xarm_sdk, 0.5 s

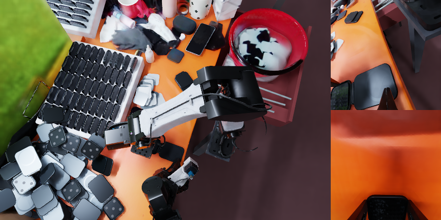R 245 -74 10, 1 0 -100, 2 -100 0, 56. L 127 -50 17, 2 -82 -57, -90 24 -38, 0. Camera 146 7 770, 11 -28 -96, -93 -36 0
right.set_servo_cartesian([244.7, -74.1, 9.9, -179.9, -0.3, 1.4])
right.set_gripper_position(506)
left.set_servo_cartesian([126.6, -50.0, 17.0, -146.7, -46.9, -130.7])
left.set_gripper_position(0)

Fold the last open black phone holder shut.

right.set_servo_cartesian([258.2, -70.7, 32.9, -178.6, -24.3, -1.4])
right.set_gripper_position(405)
left.set_servo_cartesian([119.8, -39.4, 3.1, -148.9, -46.6, -129.2])
